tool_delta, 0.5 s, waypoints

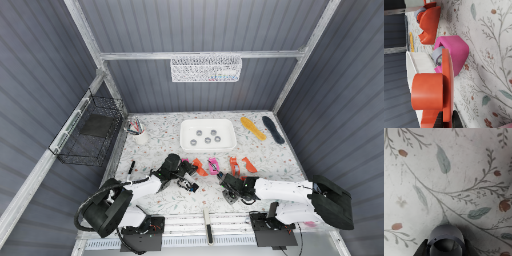R 179 868 256, -16 96 22, 81 0 59, 35. L 7 793 366, 75 53 40, -45 85 -27, 9. Camera 886, -1 77 63, 100 1 0

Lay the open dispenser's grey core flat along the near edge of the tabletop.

R501500497501499500511 L500500500500500500491
